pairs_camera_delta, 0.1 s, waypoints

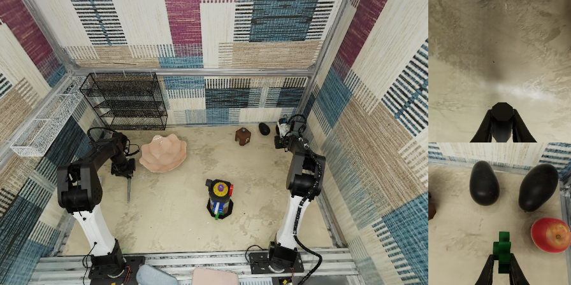R 349 -12 1074, -7 -8 99, 99 -12 6, 18. L -417 161 975, -2 62 78, 97 -17 16, 20. Camera 893, -1 -64 -77

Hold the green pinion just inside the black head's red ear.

R: position x=-31 y=+32 z=-21 rotation rx=-5.8 ry=-3.6 rz=-15.0 grip=-17 | L: position x=+0 y=+0 z=+0 rotation rx=-0.4 ry=-0.1 rz=-0.5 grip=-13
